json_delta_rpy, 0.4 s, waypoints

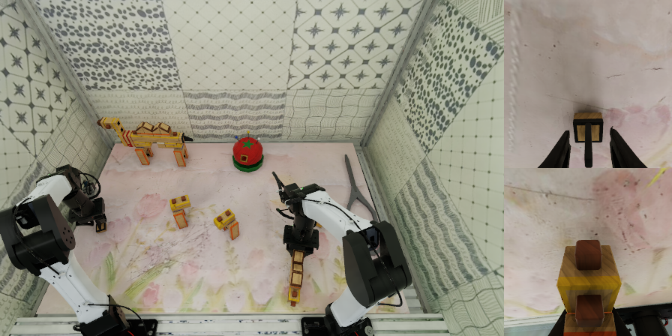R 200 -211 64, -25 3 -97, -19 -98 2, 31. L 334 476 37, 3 0 -100, 31 -95 1, 38. Camera -107 -68 869, 63 0 -77, -1 -100 0

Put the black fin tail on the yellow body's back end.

{"right": {"position": {"x": 4.3, "y": 0.0, "z": -1.7}, "rotation": {"roll": 0.0, "pitch": -1.0, "yaw": 0.0}, "grip": 0.00}, "left": {"position": {"x": -4.4, "y": -0.4, "z": -1.9}, "rotation": {"roll": -0.3, "pitch": 1.1, "yaw": 0.4}, "grip": 0.35}}
